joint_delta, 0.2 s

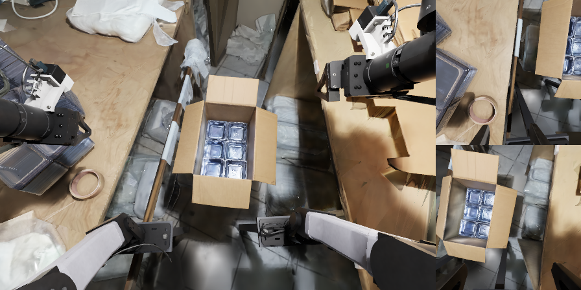R joints -12 77 98 -84 -5 -12, 275 -270 299, 44 2 -90, 3 -100 -1, 92. L joints 25 70 77 -79 11 29, 229 307 227, 35 -3 -94, -9 -100 0, 42. Camera 22 6 602, 40 -4 -92, -4 -100 2

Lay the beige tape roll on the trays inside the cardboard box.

L572472417528542655499
